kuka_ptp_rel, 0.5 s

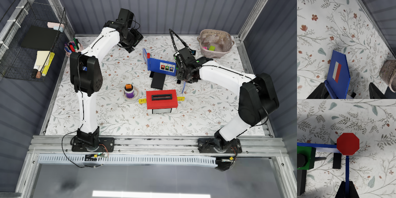R joints 33 91 64 -39 23 40, 341 -161 107, 53 -11 -84, -21 -98 0, 4. L joints -19 122 113 -46 9 -61, 511 102 161, 49 -32 -81, 48 -68 56, 60. Camera -196 23 840, 47 2 -88, 1 -100 -1

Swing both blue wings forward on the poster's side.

R: PTP_REL {A1 -7.87, A2 -0.64, A3 -1.37, A4 5.74, A5 -11.59, A6 -21.81}
R: GRIP(0.0)
L: PTP_REL {A1 -0.03, A2 -0.02, A3 -0.18, A4 0.13, A5 0.00, A6 0.07}
L: GRIP(60.2)
